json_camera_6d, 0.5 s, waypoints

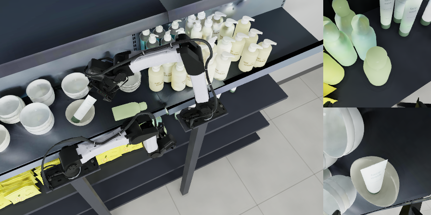R -265 -60 1172, -51 30 80, 78 56 29, 65. L -7 160 1579, 6 -33 94, 100 8 -4, 80. Camera 1116, 0 -54 -84
{"right": {"position": [-0.265, -0.060, 1.172], "rotation": [0.358, -0.774, 0.522, 0.780, 0.555, 0.288], "gripper": 0.065}, "left": {"position": [-0.007, 0.160, 1.579], "rotation": [0.063, -0.942, -0.329, 0.996, 0.079, -0.037], "gripper": 0.080}}

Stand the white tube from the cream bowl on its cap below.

{"right": {"position": [-0.313, -0.034, 1.236], "rotation": [0.407, -0.742, 0.533, 0.787, 0.581, 0.207], "gripper": 0.064}, "left": {"position": [-0.007, 0.160, 1.579], "rotation": [0.063, -0.942, -0.329, 0.996, 0.079, -0.037], "gripper": 0.080}}
